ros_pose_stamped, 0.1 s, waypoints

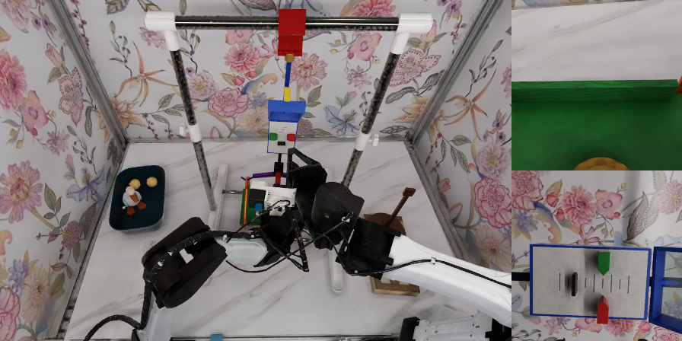R 299 -22 398, 97 25 -1, 1 2 100, 40. L 378 -12 93, 89 -7 -45, -8 -100 -1, 38. Camera -129 59 887, 64 0 -77, -1 -100 0
right_pose: {position: {x: 0.2989, y: -0.0217, z: 0.3978}, orientation: {x: 0.432, y: 0.566, z: 0.552, w: 0.433}}
right_gripper: {position: 0.0404}
left_pose: {position: {x: 0.3775, y: -0.0116, z: 0.0930}, orientation: {x: 0.849, y: -0.039, z: 0.526, w: 0.015}}
left_gripper: {position: 0.0379}

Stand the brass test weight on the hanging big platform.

right_pose: {position: {x: 0.2984, y: -0.0210, z: 0.3976}, orientation: {x: 0.431, y: 0.568, z: 0.551, w: 0.434}}
right_gripper: {position: 0.0397}
left_pose: {position: {x: 0.3771, y: -0.0127, z: 0.0920}, orientation: {x: 0.852, y: -0.046, z: 0.521, w: 0.016}}
left_gripper: {position: 0.0000}
